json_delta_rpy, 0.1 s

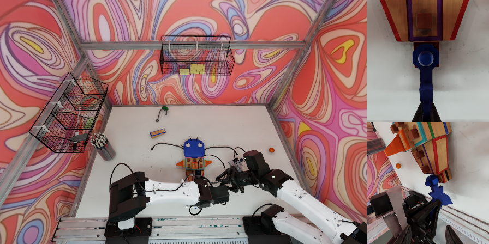R 151 -99 136, 9 80 -60, -36 -53 -77, 39. L 104 4 61, 27 2 -96, -2 -100 -2, 8. Camera -116 69 891, 63 -1 -78, -1 -100 0

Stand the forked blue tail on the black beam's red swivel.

{"left": {"position": {"x": -1.8, "y": 1.7, "z": -1.4}, "rotation": {"roll": 0.4, "pitch": 0.6, "yaw": 0.2}, "grip": 0.00}}
